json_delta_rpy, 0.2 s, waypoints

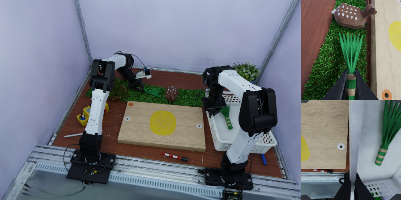R 244 -220 138, -4 -8 -100, 12 -99 7, 7. L 460 156 62, -1 -62 -78, -98 -13 12, 20. Camera -440 -13 882, 70 9 -71, 15 -99 1

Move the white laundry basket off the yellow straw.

{"right": {"position": {"x": 7.4, "y": -5.5, "z": -22.5}, "rotation": {"roll": -0.6, "pitch": -2.2, "yaw": -4.2}, "grip": 0.00}, "left": {"position": {"x": 0.2, "y": 0.1, "z": 0.0}, "rotation": {"roll": 0.0, "pitch": 0.0, "yaw": 0.1}, "grip": 0.00}}
